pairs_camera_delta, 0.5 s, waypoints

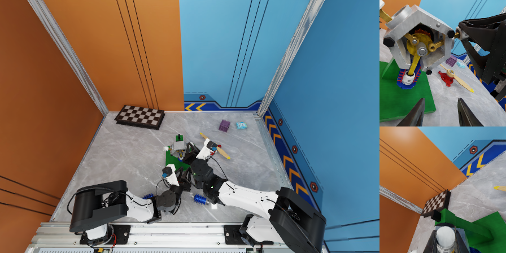R 6 90 691, -22 -66 72, 69 42 59, 21. L -21 204 705, 37 -68 63, 82 -8 -57, 43. Camera 796, -1 -64 -77

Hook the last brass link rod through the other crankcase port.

R: position x=+1 y=+1 z=+1 rotation rx=-0.3 ry=+0.0 rz=+0.0 grip=-21 | L: position x=+0 y=+0 z=+0 rotation rx=+0.0 ry=+0.1 rz=-0.1 grip=+1
